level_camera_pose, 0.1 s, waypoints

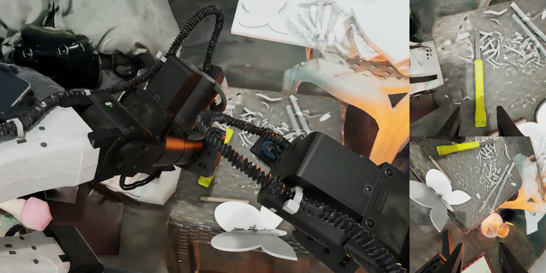R 101 422 171, -4 84 54, 67 -38 63, 40. L -47 511 309, 30 84 46, 88 -5 -47, 40. Camera 582, -8 84 53, 100 10 0
R525605293496584554567462563040 L488628327530584546588495453040

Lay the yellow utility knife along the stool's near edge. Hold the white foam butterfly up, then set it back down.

R519610289493579561556452568040 L491628329532581550589493455040
